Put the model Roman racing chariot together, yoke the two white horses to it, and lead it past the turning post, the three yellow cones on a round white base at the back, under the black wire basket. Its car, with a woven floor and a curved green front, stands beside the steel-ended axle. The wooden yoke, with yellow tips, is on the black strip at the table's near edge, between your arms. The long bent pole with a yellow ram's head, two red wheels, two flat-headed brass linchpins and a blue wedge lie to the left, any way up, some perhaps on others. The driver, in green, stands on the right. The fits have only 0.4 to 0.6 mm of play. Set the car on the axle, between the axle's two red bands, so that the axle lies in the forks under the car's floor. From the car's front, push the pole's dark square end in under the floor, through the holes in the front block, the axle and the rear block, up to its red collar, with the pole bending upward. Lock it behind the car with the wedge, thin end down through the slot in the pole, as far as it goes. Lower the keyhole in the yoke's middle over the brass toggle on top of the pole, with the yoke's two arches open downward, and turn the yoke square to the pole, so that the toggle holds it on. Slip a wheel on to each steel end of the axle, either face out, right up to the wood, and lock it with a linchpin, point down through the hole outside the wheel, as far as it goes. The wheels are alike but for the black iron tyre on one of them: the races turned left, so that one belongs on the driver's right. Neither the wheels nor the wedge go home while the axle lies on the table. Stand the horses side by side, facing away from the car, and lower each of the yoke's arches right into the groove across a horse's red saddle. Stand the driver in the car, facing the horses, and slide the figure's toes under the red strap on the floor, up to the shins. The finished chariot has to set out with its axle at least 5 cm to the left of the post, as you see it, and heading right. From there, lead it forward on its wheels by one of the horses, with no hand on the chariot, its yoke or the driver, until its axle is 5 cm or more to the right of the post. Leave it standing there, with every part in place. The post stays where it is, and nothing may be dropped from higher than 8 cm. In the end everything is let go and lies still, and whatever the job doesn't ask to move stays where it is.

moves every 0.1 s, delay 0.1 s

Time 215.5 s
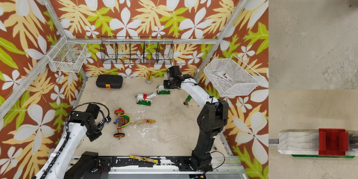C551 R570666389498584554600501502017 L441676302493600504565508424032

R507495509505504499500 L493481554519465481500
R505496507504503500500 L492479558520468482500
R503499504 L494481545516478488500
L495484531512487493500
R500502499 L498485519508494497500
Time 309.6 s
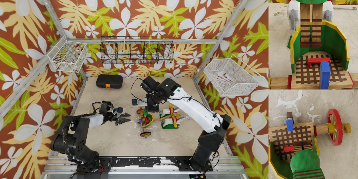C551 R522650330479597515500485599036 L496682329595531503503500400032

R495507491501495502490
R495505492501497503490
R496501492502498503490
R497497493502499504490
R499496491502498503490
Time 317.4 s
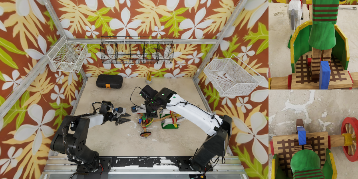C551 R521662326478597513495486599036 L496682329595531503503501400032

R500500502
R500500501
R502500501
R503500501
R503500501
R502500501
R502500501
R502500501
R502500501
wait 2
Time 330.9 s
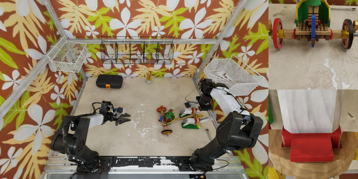C551 R622674338524597500504499600017 L496682329595531502502500400029

R504501503
R504500503
R504500503
R504500503
R503500502
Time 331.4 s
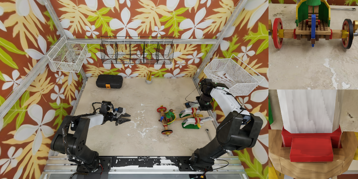C551 R622674339525597500502499600017 L496682329595531502502500400029

R503500502
R501500501
R500500501
hold
hold
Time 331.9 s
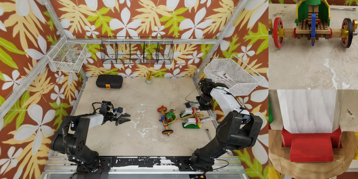C551 R623674339526597500502499600017 L496682329595531502502500400029

R499500501500501500528
R499500501500501500528
R499500500500501501523
R497502497
R496502496
R495502496
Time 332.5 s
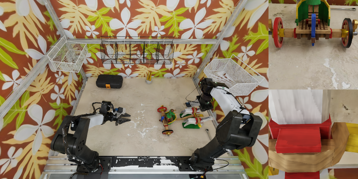C551 R624673340528596501502498600044 L496682329595531502502500400029

R492492490496500502500
R490483484494500502500
R488472484495501502500
R486466485496501501500
R478469484498501501500
R472473481
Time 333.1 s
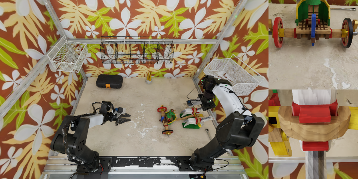C551 R623666338527596498504501600044 L496682329595531502502500400029

R472481479499501501500
R476483481
R482486484
R485490485
R487493487
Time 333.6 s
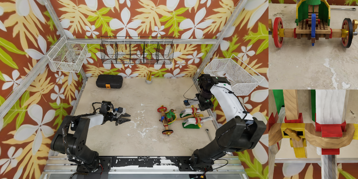C551 R614660335526596498505501600044 L496682329595531502502500400029

R488495487
R488495488501499500500
R487495489501497500500
R488494490501497500500
R491495492
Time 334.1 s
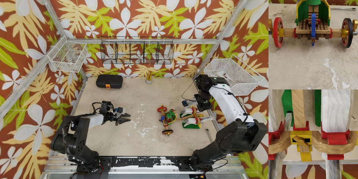C551 R611659333526596499504500600044 L496682329595531502502500400029

R495497492
R496497492
R496497492
R496497493
R497498495
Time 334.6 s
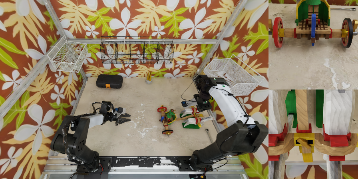C551 R609659332526596499503500600044 L496682329595531502502500400029

R499500498
hold
hold
hold
hold
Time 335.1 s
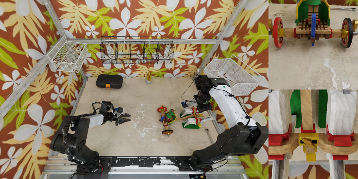C551 R609658331526596499503500600044 L496682329595531502502500400029

hold
hold
hold
hold
hold
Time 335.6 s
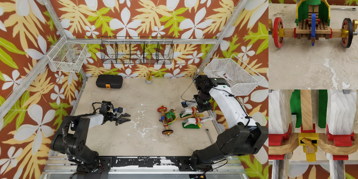C551 R609658331526596499503500600044 L496682329595531502502500400029

hold
hold
hold
hold
hold
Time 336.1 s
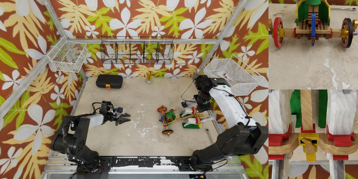C551 R609658331526596499503500600044 L496682329595531502502500400029

done
